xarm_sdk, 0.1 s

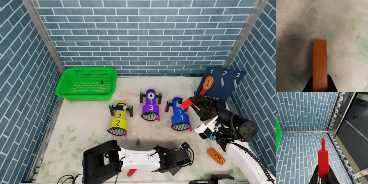R 240 -153 402, 31 90 32, -21 -27 94, 13. L 133 -134 30, 29 -37 -88, -78 -62 0, 18. Camera -106 45 886, 63 0 -78, -1 -100 0
right.set_servo_cartesian([239.7, -153.2, 402.4, 71.1, 6.1, 158.9])
right.set_gripper_position(120)
left.set_servo_cartesian([132.8, -134.3, 29.7, 179.8, -28.1, -51.4])
left.set_gripper_position(158)

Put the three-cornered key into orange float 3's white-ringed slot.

right.set_servo_cartesian([239.1, -145.3, 392.8, 72.2, 13.3, 159.2])
right.set_gripper_position(0)
left.set_servo_cartesian([142.2, -130.7, 84.4, 169.4, -28.7, -45.5])
left.set_gripper_position(0)
